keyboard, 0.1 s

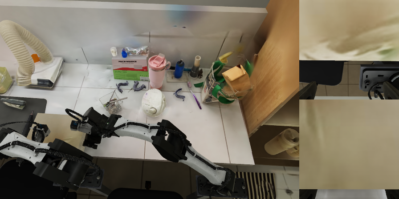R -297 844 326, -66 75 5, 7 0 100, 94. L -439 780 210, 1 99 12, 100 -1 -6, 94. Camera 884, 0 85 53, 100 0 0

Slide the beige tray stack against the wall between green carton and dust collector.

R> d2 r2 L> a1 f2
